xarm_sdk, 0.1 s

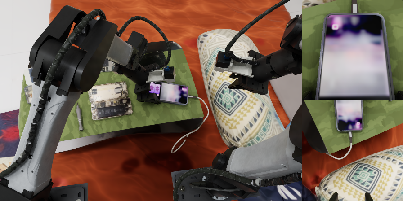R 254 -310 190, 26 26 -93, 93 -33 17, 30. L 337 -127 15, -19 -65 -73, -97 26 2, 92. Camera -14 -4 689, 42 -12 -90, -13 -99 7
right.set_servo_cartesian([254.0, -309.9, 190.2, 169.9, -19.1, 74.0])
right.set_gripper_position(276)
left.set_servo_cartesian([336.8, -127.3, 15.0, 178.6, -42.8, -104.2])
left.set_gripper_position(840)

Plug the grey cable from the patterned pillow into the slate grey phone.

right.set_servo_cartesian([253.9, -309.8, 190.1, 169.9, -19.1, 74.0])
right.set_gripper_position(271)
left.set_servo_cartesian([335.9, -126.2, 16.1, 178.1, -42.4, -103.5])
left.set_gripper_position(850)
